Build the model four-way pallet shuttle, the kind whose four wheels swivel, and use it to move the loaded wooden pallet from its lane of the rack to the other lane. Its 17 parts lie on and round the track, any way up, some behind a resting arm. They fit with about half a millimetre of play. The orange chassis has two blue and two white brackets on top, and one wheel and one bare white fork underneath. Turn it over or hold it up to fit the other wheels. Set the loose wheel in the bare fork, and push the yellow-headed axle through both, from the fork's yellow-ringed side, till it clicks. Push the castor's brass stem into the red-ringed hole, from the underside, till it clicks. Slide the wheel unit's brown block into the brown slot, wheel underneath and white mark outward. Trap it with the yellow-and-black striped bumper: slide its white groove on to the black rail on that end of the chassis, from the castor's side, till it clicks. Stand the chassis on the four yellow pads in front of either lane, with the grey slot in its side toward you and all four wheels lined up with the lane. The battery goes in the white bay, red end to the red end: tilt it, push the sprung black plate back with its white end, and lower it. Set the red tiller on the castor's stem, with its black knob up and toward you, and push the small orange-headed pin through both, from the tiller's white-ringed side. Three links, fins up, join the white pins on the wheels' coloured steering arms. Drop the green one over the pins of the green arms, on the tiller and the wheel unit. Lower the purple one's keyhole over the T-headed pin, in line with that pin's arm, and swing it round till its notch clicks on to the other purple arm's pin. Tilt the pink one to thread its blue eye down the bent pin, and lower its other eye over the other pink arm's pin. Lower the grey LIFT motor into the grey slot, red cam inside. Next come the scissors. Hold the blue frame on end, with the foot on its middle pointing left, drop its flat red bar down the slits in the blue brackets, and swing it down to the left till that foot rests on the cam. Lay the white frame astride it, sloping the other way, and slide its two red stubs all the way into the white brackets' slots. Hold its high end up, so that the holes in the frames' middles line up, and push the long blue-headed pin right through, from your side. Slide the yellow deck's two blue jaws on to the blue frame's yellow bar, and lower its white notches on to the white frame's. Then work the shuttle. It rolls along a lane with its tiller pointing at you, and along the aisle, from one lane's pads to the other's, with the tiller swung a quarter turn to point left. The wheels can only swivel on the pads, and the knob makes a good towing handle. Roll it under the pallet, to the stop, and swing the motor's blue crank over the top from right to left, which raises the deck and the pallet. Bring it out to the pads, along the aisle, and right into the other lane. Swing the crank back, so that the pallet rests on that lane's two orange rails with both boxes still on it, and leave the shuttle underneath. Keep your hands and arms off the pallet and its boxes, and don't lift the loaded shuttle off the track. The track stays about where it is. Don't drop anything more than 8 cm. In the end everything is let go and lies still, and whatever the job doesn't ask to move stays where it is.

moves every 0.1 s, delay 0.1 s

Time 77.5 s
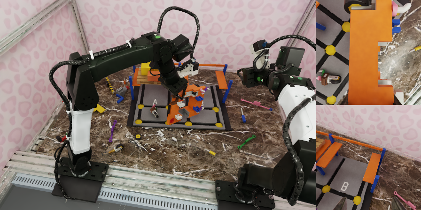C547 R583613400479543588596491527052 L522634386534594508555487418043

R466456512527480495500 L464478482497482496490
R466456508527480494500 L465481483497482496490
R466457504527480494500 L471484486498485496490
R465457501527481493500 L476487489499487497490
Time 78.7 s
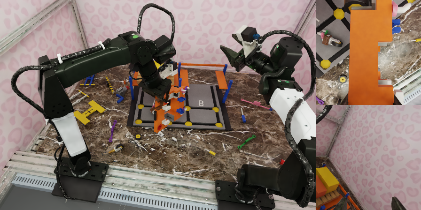C547 R559583401438491578570448549052 L506629377531595509575482436043

R469475472526484491500 L502497503
R470476470526484491500 L503501503
R471480469526485491500 L503501503
R473482468526485490500 L503501502
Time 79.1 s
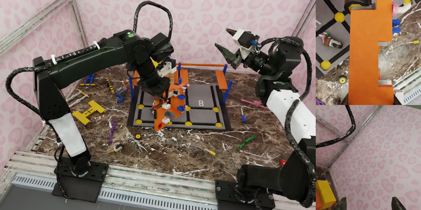C547 R551576394426480564558432544052 L506627377533594511574481436043

R474486466525486490500 L502502501
R475489465525486490500 L501502501
R476492464524486490500 L500502501
R478494464524487490500 L500502500
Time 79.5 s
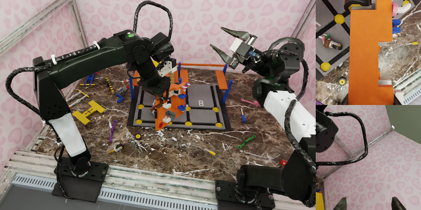C547 R544571386416473548545417533052 L506627378534593511574481436043

R479498464524487490500 L500502499
R480501464524488490500 L500502500
R481504464524488490500 L500502500
R483506464524489490500
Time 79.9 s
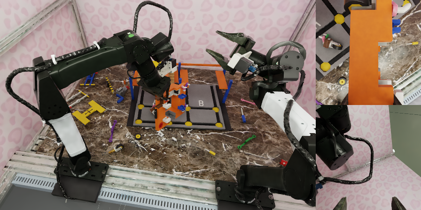C547 R538569375409472530533407516052 L506627378534593511574481436043

R484510466523490490500
R485513467523490490500
R484525476521490490500
R484536484519491490500
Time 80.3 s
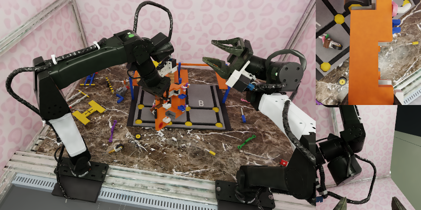C547 R534571365404476514523403494052 L506627378534593511574481436043

R488532492512493493500
R490533502505496495500
R491533509501498497500
R490541515496498498500
